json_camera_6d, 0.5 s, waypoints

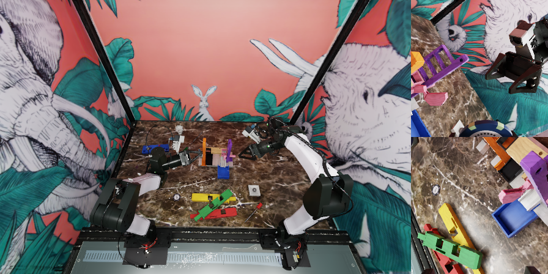R 182 81 784, -74 37 56, 53 -18 83, 66. L -35 79 786, 93 -27 23, 21 -12 -97, 39. Camera 874, 1 -64 -77
{"right": {"position": [0.182, 0.081, 0.784], "rotation": [-0.407, -0.911, 0.067, 0.531, -0.177, 0.829], "gripper": 0.066}, "left": {"position": [-0.035, 0.079, 0.786], "rotation": [-0.293, -0.954, 0.055, 0.208, -0.120, -0.971], "gripper": 0.039}}

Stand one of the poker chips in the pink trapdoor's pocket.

{"right": {"position": [0.158, 0.074, 0.760], "rotation": [-0.526, -0.745, -0.411, 0.221, -0.586, 0.780], "gripper": 0.066}, "left": {"position": [-0.035, 0.079, 0.784], "rotation": [-0.292, -0.956, 0.028, 0.196, -0.088, -0.977], "gripper": 0.026}}
